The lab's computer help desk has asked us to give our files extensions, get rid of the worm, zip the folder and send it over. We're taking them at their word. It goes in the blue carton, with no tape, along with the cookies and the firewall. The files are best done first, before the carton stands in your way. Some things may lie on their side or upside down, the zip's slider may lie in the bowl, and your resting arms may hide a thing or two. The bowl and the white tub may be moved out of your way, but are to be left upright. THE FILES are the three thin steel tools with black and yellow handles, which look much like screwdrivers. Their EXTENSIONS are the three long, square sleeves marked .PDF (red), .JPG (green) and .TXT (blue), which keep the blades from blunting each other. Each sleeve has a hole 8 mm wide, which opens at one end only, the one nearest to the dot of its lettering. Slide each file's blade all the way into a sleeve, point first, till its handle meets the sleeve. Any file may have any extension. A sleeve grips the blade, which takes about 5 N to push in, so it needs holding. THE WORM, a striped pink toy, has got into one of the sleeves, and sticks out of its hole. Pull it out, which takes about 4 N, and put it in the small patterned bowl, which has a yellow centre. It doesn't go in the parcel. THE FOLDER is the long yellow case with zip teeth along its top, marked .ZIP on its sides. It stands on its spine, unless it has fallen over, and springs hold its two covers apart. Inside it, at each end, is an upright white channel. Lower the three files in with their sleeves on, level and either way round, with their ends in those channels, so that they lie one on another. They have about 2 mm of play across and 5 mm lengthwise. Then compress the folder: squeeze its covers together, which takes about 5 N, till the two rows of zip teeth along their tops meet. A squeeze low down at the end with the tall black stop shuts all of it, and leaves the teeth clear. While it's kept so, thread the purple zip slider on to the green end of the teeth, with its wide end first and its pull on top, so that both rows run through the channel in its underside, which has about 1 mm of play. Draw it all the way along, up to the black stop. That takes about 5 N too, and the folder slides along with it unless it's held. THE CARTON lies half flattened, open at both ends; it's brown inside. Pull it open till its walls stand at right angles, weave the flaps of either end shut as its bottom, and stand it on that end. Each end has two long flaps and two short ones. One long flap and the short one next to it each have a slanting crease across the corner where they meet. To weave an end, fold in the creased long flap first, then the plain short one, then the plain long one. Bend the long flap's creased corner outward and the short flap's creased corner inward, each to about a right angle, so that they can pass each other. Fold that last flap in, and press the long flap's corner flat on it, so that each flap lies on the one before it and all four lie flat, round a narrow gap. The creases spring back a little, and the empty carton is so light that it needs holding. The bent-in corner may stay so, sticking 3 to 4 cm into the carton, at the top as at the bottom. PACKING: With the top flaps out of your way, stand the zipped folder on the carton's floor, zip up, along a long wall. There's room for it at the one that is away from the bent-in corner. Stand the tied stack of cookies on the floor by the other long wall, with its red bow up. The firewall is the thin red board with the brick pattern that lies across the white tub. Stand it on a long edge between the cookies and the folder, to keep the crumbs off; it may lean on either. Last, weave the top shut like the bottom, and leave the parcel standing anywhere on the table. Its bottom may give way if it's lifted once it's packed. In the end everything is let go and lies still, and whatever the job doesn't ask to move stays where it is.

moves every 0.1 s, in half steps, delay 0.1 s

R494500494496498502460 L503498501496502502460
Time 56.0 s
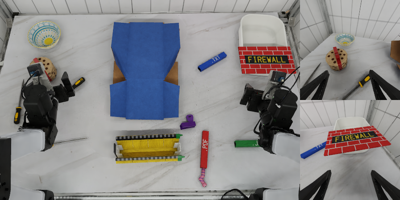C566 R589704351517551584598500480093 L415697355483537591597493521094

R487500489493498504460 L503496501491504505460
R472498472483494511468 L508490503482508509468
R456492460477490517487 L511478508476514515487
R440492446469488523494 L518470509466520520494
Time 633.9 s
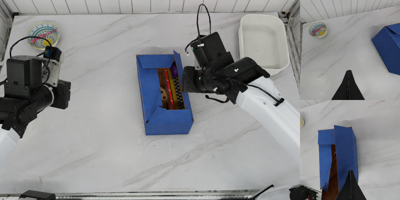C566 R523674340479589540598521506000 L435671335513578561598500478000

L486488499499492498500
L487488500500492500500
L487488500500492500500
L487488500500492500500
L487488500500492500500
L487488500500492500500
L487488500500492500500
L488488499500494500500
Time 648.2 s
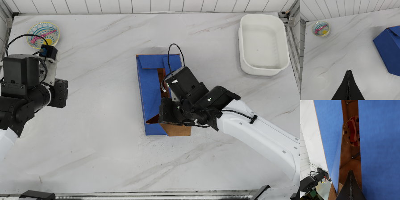C566 R504688318459590515591541504000 L433669335511578561598500482000

R503488514516500496500
R503488514514502497500
R503488514514502497500
R503488514514502497500
R503488514514502497500
R503488514514502497500
R503488514514502497500
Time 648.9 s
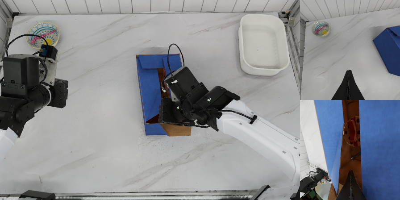C566 R504688318459590516591541504000 L433669335511578561598500482000

R504488512512500498500
R503490510511500499500
R498492505506500499500
R497494504
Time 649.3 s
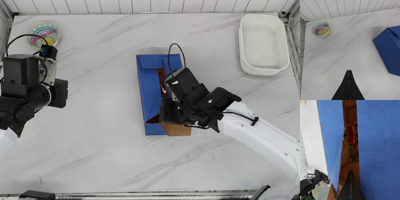C566 R505687320460590520592539505000 L433669335511578561598500482000

R496494502
R496494502
R496494502
R496494502
R496494502
R496494502
R496494502
R496494502
R496494502
R497486508
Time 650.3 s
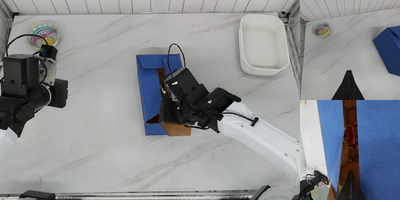C566 R505687320461590521592539506000 L433669335511578561598500482000

R499478514
R498480513
R499492507
R496494502
R491486505
